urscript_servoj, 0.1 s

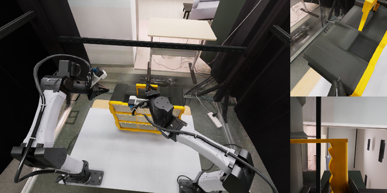R joints 52 85 71 14 32 -93, 360 -2 385, 94 34 1, -2 3 100, 21. L joints 4 87 105 -72 48 45, 339 208 367, 45 -71 -55, -84 -54 0, 0. Camera -86 -14 859, 63 4 -77, 9 -100 2
servoj([0.9005, 1.4792, 1.2350, 0.2502, 0.5651, -1.6152]) # right
rq_move(197) # right
servoj([0.0653, 1.5151, 1.8335, -1.2589, 0.8310, 0.7850]) # left
rq_move(255) # left

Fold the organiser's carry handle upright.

servoj([0.8983, 1.4888, 1.2357, 0.2668, 0.5502, -1.6111]) # right
rq_move(215) # right
